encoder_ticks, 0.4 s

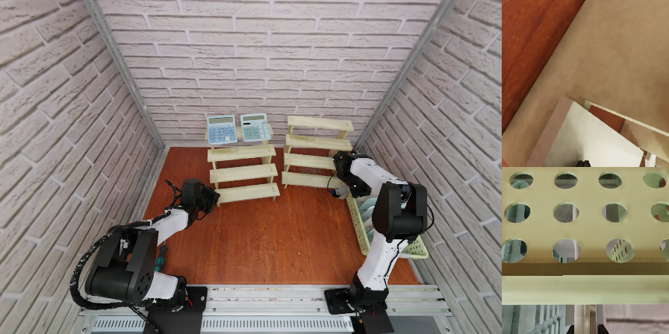R joints -6 117 90 -67 50 -85, 369 -441 112, -6 -76 -65, 100 -8 -1, 12. L joints -8 86 36 9 18 -73, 372 202 76, 66 -40 -63, 52 -36 77, 0. Camera -48 60 799, 63 0 -78, 0 -100 1
1984,3376,3072,1281,2614,1086,12,1959,3028,2458,2152,2257,1217,0

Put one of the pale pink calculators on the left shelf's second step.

1986,3364,3086,1253,2612,1088,0,1958,3042,2447,2112,2243,1212,0
